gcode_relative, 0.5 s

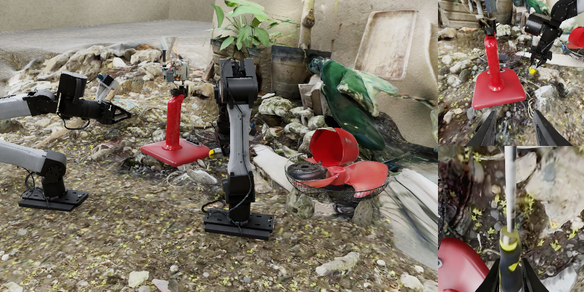R 324 -193 73, 15 8 -99, -87 -46 -17, 27. L 168 113 251, 71 -63 -31, -66 -75 2, 46. Camera -841 -418 622, 89 19 -41, 21 -98 0

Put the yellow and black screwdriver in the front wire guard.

T1 G91 G1 X0.2 Y0.9 Z23.7 A2.2 B-3.6 C-5.3 S0.0
